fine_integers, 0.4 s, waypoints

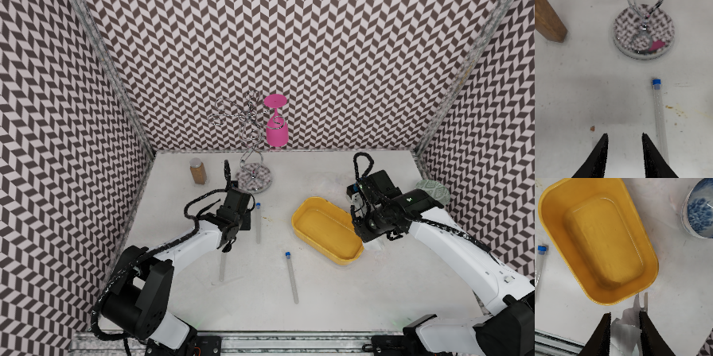R 271 -192 170, 30 6 -95, 43 -90 8, 30. L 368 177 90, 65 0 -76, 1 -100 1, 36. Camera -111 68 878, 63 1 -78, 0 -100 -1
27123,-19249,16951,30111,6963,4910,3042,36773,17721,9019,29420,146,10835,3585

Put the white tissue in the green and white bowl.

35279,-33834,19025,29413,374,6121,0,35808,13734,6880,30933,440,5814,3476
